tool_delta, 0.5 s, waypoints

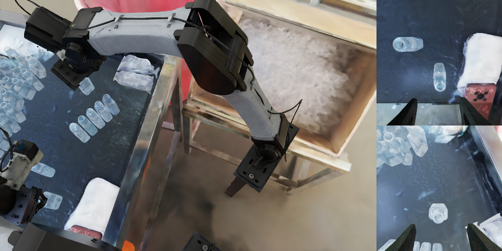R -282 620 402, -39 87 31, 60 -1 80, 67. L -336 613 79, 6 98 17, 96 -1 -27, 56. Camera 732, 0 93 37, 100 0 0

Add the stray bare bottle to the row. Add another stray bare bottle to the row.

R486497541501500499500 L495502545500500500499
